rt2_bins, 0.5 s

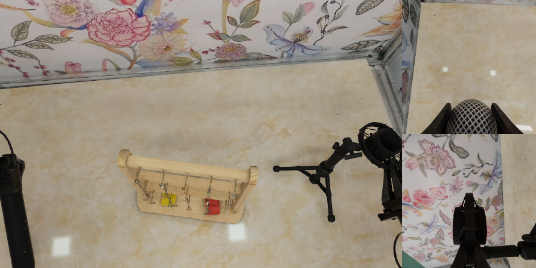R 379 -374 191, 99 9 -6, -8 25 -97, 9. L 449 363 173, 50 5 -86, 7 -100 -1, 51. Camera 233 -2 766, 39 -3 -92, -9 -100 -1

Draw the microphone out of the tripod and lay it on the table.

0 142 116 98 127 129 103 255 172 137 62 124 155 142 146
